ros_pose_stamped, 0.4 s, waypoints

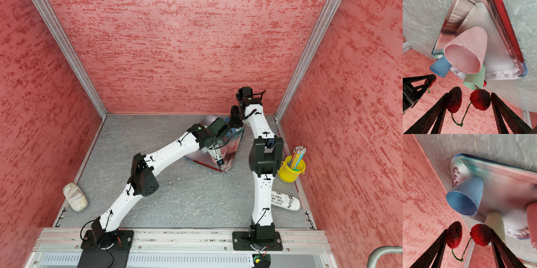R 548 -234 162, 44 23 -87, -89 22 -39, 72. L 397 -121 167, 57 -12 -81, -32 88 -36, 71. Camera -147 -69 895, 63 0 -77, 1 -100 1
right_pose: {position: {x: 0.5480, y: -0.2342, z: 0.1615}, orientation: {x: -0.624, y: 0.739, z: -0.055, w: 0.248}}
right_gripper: {position: 0.0716}
left_pose: {position: {x: 0.3973, y: -0.1210, z: 0.1666}, orientation: {x: -0.211, y: 0.927, z: -0.130, w: 0.280}}
left_gripper: {position: 0.0713}

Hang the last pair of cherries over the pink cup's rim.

right_pose: {position: {x: 0.5428, y: -0.2327, z: 0.1512}, orientation: {x: -0.623, y: 0.745, z: -0.028, w: 0.237}}
right_gripper: {position: 0.0609}
left_pose: {position: {x: 0.3901, y: -0.1231, z: 0.1585}, orientation: {x: -0.192, y: 0.936, z: -0.119, w: 0.269}}
left_gripper: {position: 0.0606}
